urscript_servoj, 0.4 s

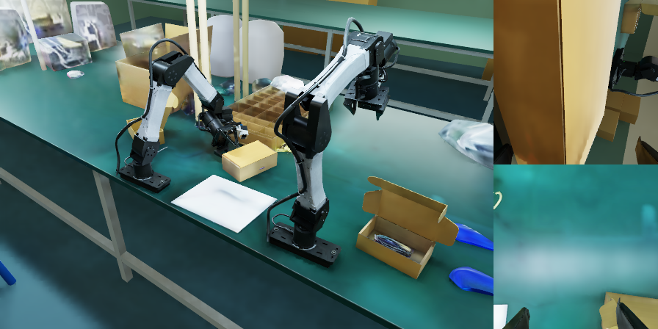R joints -12 77 99 -85 -5 -11, 272 -353 323, 47 -1 -88, 0 -100 1, 64. L joints -14 116 63 -52 63 16, 246 96 63, -33 -84 -44, -14 -42 90, 92. Camera -732 -579 785, 71 44 -55, 53 -85 0
servoj([-0.2122, 1.3436, 1.7281, -1.4807, -0.0822, -0.1895]) # right
rq_move(78) # right
servoj([-0.2364, 2.0212, 1.0936, -0.9145, 1.1036, 0.2790]) # left
rq_move(0) # left

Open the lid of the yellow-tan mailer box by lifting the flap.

rq_move(82) # right
servoj([-0.2404, 1.9134, 1.1613, -1.0724, 1.1003, 0.2555]) # left
